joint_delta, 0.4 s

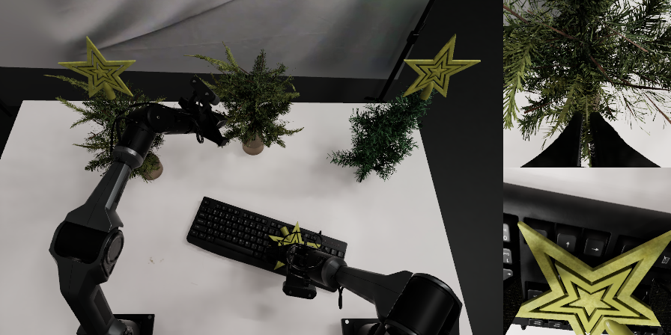R joints 51 95 -37 -27 30 -99, 206 -127 46, 26 -5 -96, 15 99 -1, 99. L joints -15 114 -104 -34 50 48, 498 75 263, 50 -55 -67, -75 -66 0, 6. Camera 1 -4 978, 45 0 -89, 1 -100 1

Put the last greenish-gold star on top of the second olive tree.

R499504504499488508501 L500500500500500500494
